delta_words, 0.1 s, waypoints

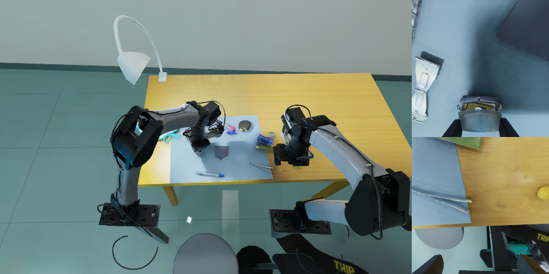R 298 769 338, -1 100 -1, 100 1 -3, 69. L -29 842 440, -1 100 0, 46 1 -89, 37. Camera 873, 1 86 50, 100 -1 0

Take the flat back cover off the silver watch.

R near 1 tipaway 0 open 2 L up 10 tipaway 0 close 4
